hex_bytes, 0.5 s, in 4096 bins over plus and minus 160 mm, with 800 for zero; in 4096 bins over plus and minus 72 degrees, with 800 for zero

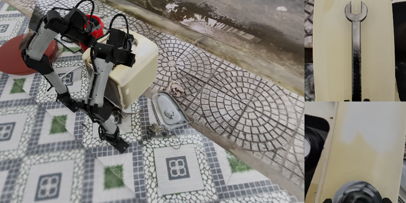R -120 604 604, 26 77 58, 92 0 -40, 47. L -328 605 731, 38 82 42, 74 1 -68, 13. Camera 983, 0 87 49, 100 0 0

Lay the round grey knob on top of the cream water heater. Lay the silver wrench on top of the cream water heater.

8067FB80A7FE7FF7FB41E7FF80C7FB7FC7F88089D6
